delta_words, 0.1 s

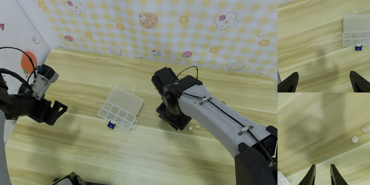R 83 674 192, 1 100 -1, 75 -2 -66, 27. L -297 554 222, 23 88 41, 88 -1 -48, 91. Camera 723, -5 91 41, 100 5 0

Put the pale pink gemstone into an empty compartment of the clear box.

R right 38 up 9 near 7 tipaway 1 cw 1 tipleft 1 open 1 L right 0 tipaway 0 open 1
